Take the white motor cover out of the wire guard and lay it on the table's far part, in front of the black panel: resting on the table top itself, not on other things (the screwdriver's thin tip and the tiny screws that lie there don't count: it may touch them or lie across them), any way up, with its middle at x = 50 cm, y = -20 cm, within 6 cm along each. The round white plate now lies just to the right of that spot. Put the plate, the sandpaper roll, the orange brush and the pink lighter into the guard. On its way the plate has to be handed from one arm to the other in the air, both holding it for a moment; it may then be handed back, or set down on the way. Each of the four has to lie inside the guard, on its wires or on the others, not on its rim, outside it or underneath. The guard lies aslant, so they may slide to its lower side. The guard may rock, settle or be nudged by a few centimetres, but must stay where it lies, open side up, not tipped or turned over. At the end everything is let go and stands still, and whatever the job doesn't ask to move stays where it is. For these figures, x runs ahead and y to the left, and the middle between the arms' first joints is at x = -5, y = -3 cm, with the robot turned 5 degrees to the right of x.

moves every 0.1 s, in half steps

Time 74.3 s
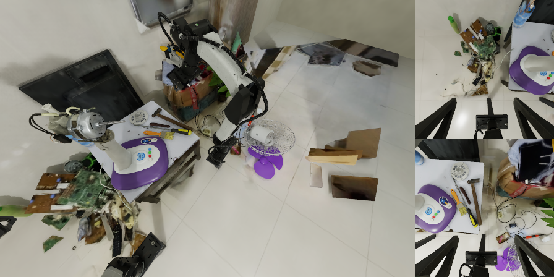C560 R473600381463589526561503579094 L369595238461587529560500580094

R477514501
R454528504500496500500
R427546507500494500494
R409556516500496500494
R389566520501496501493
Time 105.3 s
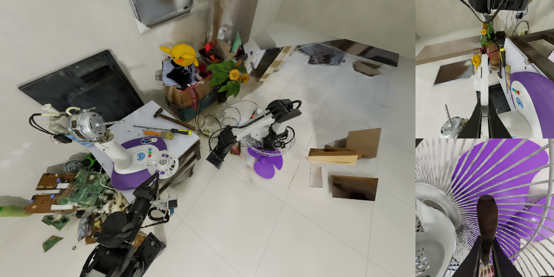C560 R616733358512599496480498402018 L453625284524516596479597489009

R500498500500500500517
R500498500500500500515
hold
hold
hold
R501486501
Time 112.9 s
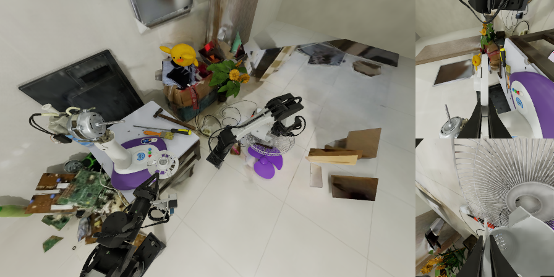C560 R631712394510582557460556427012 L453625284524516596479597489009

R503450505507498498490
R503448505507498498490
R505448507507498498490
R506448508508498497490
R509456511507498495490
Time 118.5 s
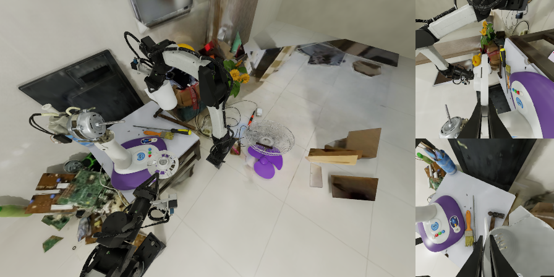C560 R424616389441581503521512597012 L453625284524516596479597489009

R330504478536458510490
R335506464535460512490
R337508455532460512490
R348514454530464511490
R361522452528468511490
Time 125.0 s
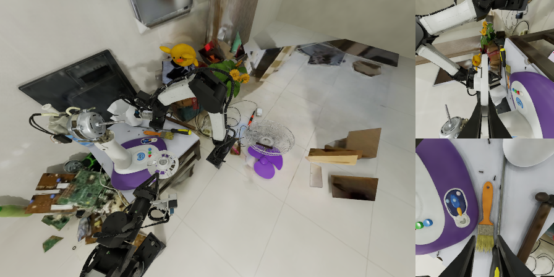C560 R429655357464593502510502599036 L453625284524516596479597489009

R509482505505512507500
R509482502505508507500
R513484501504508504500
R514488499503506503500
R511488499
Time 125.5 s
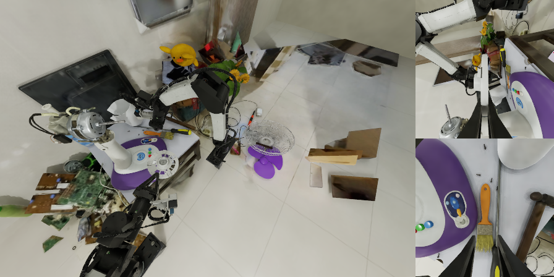C560 R429653358461592505513501599036 L453625284524516596479597489009

R507494501
R506500500
R504504498
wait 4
R494516500
R489534501
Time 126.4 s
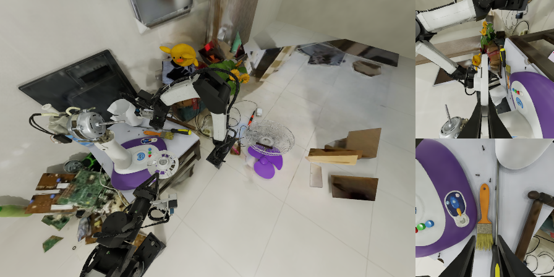C560 R429653358461592506514500599036 L453625284524516596479597489009

R480554501
R473570503
R476564503
R478562504
R478552504
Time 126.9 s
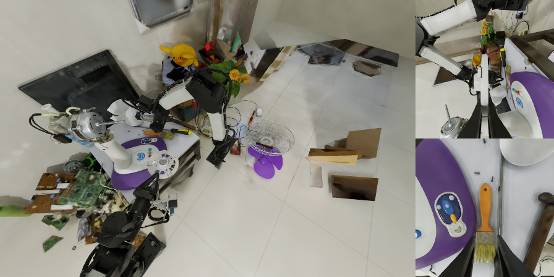C560 R426660358460592505514500599036 L453625284524516596479597489009

R479550506
R483552504
R486548504
R486546504
R490542502
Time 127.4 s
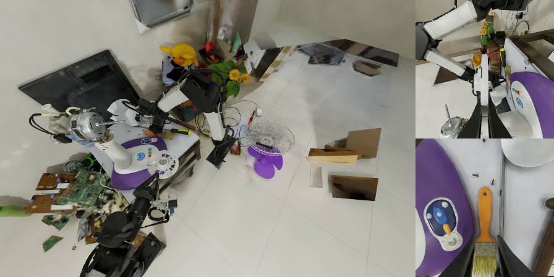C560 R424665358459591506514500599036 L453625284524516596479597489009

R492542503
R493542502
R493544502
R496540502
R497534500
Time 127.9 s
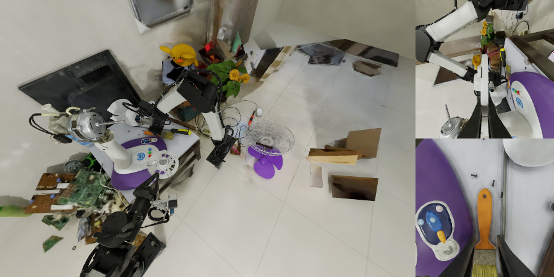C560 R422667358459591506514500599036 L453625284524516596479597489009

R500530500
R500528500
R500530500
R503530500500502494500
R503526500
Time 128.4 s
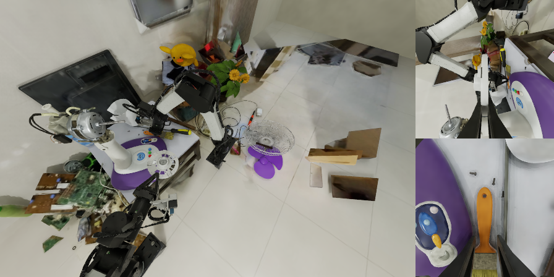C560 R422670358460592506514500599036 L453625284524516596479597489009

R503514500
R499504501
hold
hold
hold
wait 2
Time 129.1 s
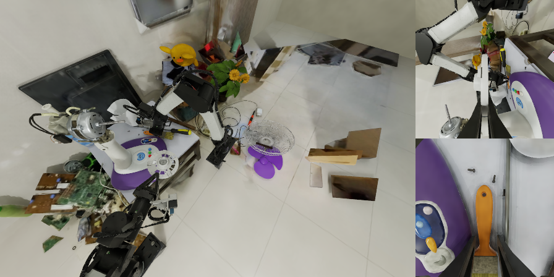C560 R422671358461592506515500599036 L453625284524516596479597489009

R500500500499500499464
R500500500500500500464
R500500500500500500479
R500500500500500500479
R500500500500500500479
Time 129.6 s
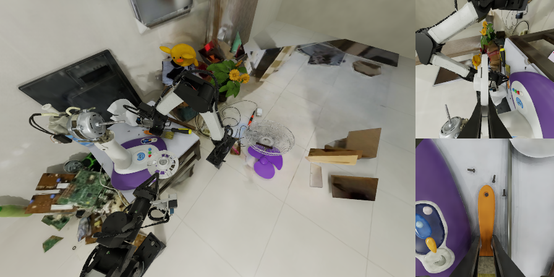C560 R422671358461592506515500599021 L453625284524516596479597489009

R501480499
R503458500
R509436505
R513412512500504500490
R530392532500510503490
R544380550503516505490
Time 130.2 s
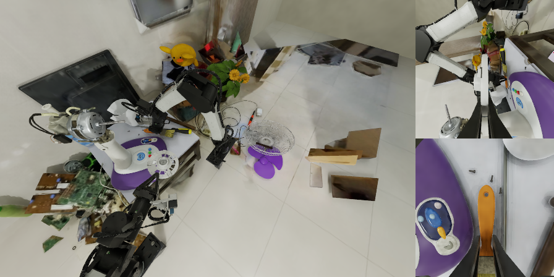C560 R425665360463593506517500599021 L453625284524516596479597489009

R573390575503526505490
R593406588503532503490
R616426595503538500490
R638444595501542496490
R654462585501544493490
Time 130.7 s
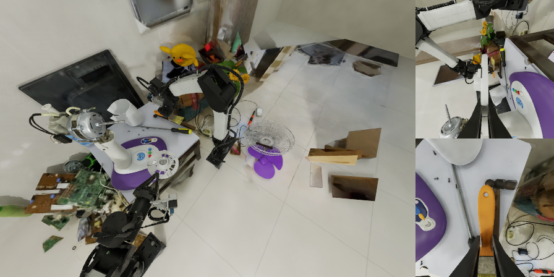C560 R439651378463591516539499592021 L453625284524516596479597489009

R661470578501546493490
R662478568501546493490
R661482565502548494490
R662492558502548494490
R663500551504548493490
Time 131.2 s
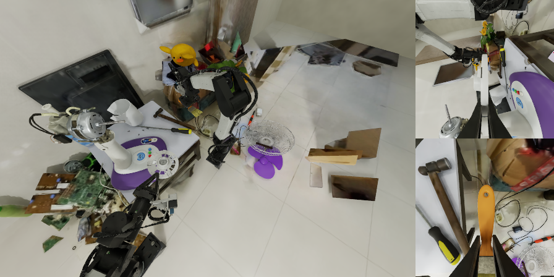C560 R474650397476593529573498569021 L453625284524516596479597489009

R663508542504550493490
R661512538504550493490
R657520537505550494490
R650526542507548495490
R645536545510546495490
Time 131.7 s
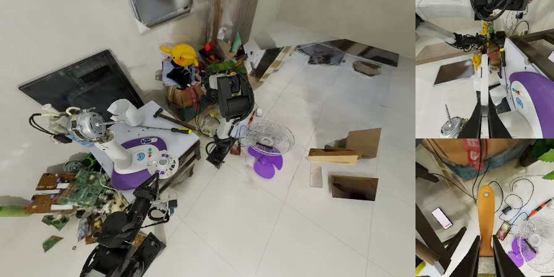C560 R507657405493594532594495535021 L453625284524516596479597489009

R641546549510544495490
R640562546508544494490
R642570542508542494490
R642568535509542492490
R646564531511542491490
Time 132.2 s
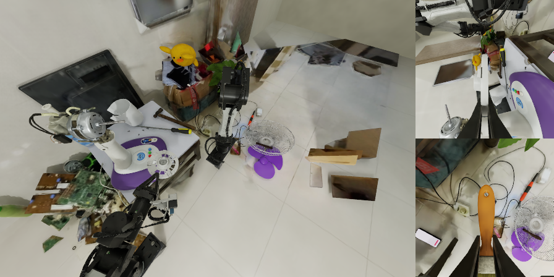C560 R536672410506595531600493501021 L453625284524516596479597489009

R650562523511540491490
R653562515509540490490
R655562506508538491490
R655560506508538488490
R659552507511536488490
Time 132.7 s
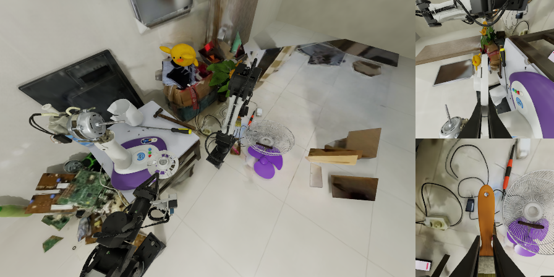C560 R561689407515596524596492472021 L453625284524516596479597489009

R665546510512534487490
R667544501510534485490
R667546490508534485490
R655552479505530488490
R647556470504528490490
